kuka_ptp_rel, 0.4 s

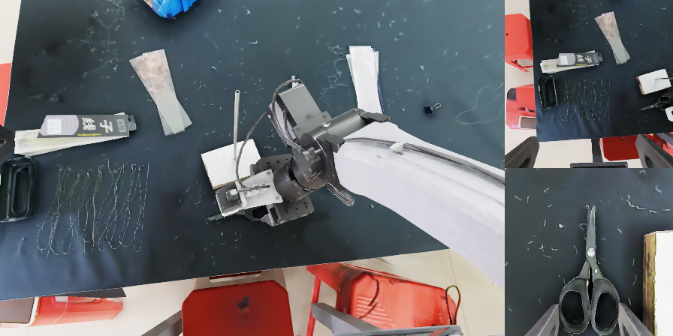R joints 25 104 60 -41 -25 -80, 259 -23 18, -11 42 -90, 96 27 0, 55. L joints 11 76 98 -85 7 10, 270 265 303, 45 -2 -89, -1 -100 2, 92. Camera 151 10 555, 31 -4 -95, -6 -100 2

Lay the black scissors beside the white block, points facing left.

R: PTP_REL {A1 -0.01, A2 0.02, A3 0.14, A4 -0.10, A5 0.10, A6 0.02}
R: GRIP(15.2)
